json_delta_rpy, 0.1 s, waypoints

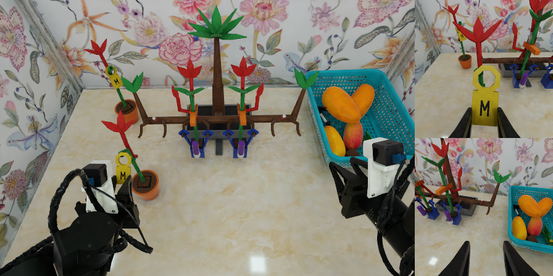R 266 -235 251, 93 25 -27, 26 -97 1, 35. L 237 211 232, 96 2 -26, 2 -100 -2, 30. Camera -2 -1 710, 59 7 -80, 4 -100 -5

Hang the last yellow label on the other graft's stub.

{"right": {"position": {"x": 0.1, "y": 0.0, "z": 0.8}, "rotation": {"roll": 0.1, "pitch": -0.6, "yaw": -0.1}}, "left": {"position": {"x": 8.3, "y": 4.8, "z": 3.5}, "rotation": {"roll": -1.6, "pitch": -2.8, "yaw": -0.1}, "grip": 0.26}}
